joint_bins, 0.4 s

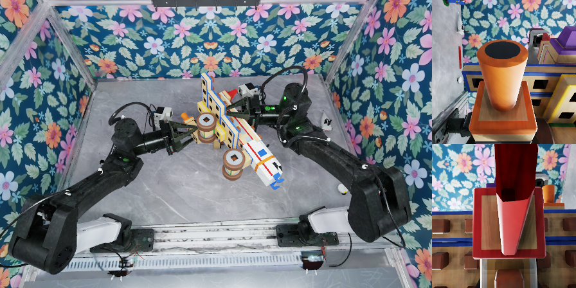R joints 21 76 51 28 -67 94, 267 -33 341, 3 100 0, -3 0 -100, 32. L joints -21 67 30 39 53 -91, 258 62 272, 28 -96 -1, 1 0 100, 32. Camera -148 10 877, 51 -2 -86, -3 -100 1

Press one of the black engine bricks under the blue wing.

128 128 128 128 128 128 0 128 136 130 139 132 126 0
